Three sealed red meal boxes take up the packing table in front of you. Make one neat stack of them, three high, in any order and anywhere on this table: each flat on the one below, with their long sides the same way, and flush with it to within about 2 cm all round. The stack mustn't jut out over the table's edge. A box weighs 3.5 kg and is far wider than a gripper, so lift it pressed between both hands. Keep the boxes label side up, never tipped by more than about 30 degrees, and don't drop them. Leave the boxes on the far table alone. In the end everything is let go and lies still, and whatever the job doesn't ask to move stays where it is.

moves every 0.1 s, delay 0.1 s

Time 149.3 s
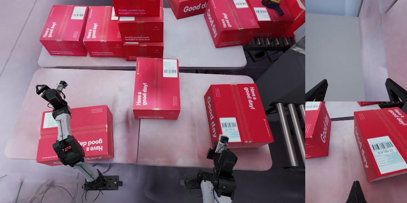C565 R585742307517556581598495483000 L337740379418522553521597491094

L463504465500482498500
L463505461499481498500
L468506464499482498500
L471508463498482498500
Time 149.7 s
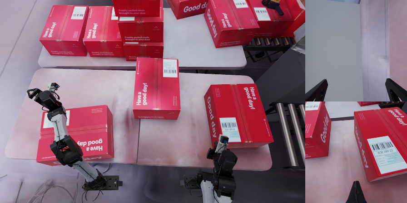C565 R585742307517556581598495483000 L326740371411523540522597494094

L471509462498481498500
L475509464498483498500
L475510461498482499500
L475510458497481499500
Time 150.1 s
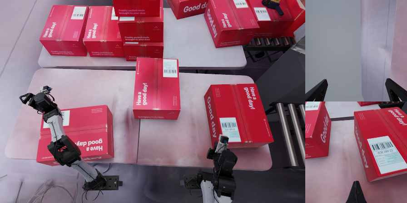C565 R585742307517556581598495483000 L317742362406524525523597496094

L479509462497482499500
L479510460497482499500
L482508461497482499500
L484507462498483499500
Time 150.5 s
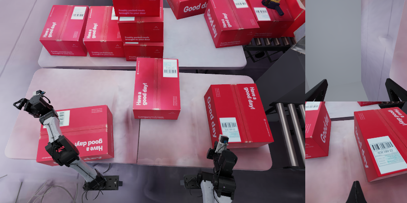C565 R585742307517556581598495483000 L309745353403524509524597497094

L489505471498487499500
L491504474499488500500
L493504477498490500500
L493504478499490500500
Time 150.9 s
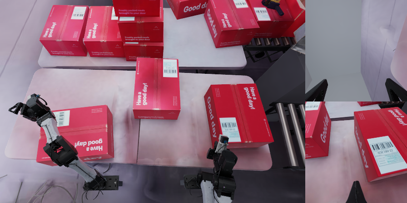C565 R585742307517556581598495483000 L305746346403524498524597497094

L494503479499491500500
L495503481499491500500
L496502483499492500500
L496503484499493499500
